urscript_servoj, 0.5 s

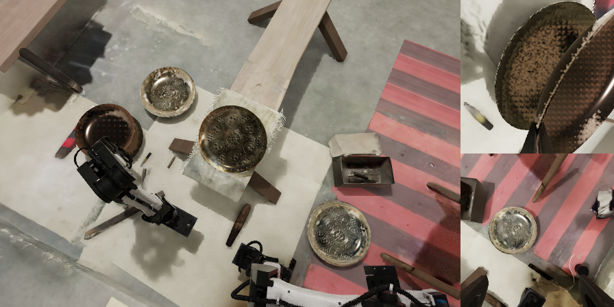R joints -70 76 98 -83 -7 -12, 116 -456 472, 28 -40 -87, -83 -56 -1, 94. L joints 73 105 33 15 5 -88, 118 534 118, 24 49 -84, 29 79 55, 3. Camera 67 -32 1218, 24 13 -96, 47 -88 0
servoj([-1.2175, 1.3331, 1.7137, -1.4486, -0.1234, -0.2112]) # right
rq_move(0) # right
servoj([1.2666, 1.8394, 0.5833, 0.2597, 0.0800, -1.5343]) # left
rq_move(248) # left

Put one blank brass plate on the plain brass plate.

servoj([1.2769, 2.1115, 0.5463, 0.7267, 0.1116, -1.5746]) # left
rq_move(255) # left
